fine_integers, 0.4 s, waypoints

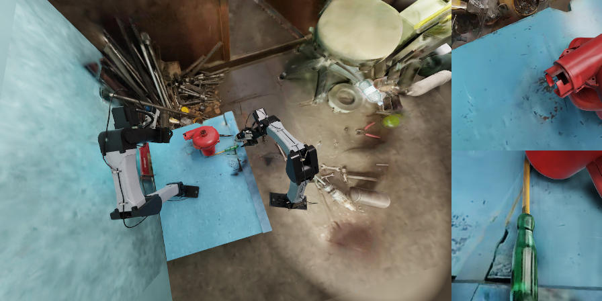R 317 -18 101, -29 71 -65, 91 41 4, 54. L 273 358 304, 44 -2 -90, -3 -100 0, 92. Camera 67 -5 885, 24 9 -97, 9 -99 -7
31663,-1760,10118,-12673,-19923,-6343,5368,27261,35805,30441,30478,-478,7111,9220

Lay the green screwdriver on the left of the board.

29491,3549,2752,-13225,-19490,-5815,5430,27264,35803,30445,30477,-480,7115,9220
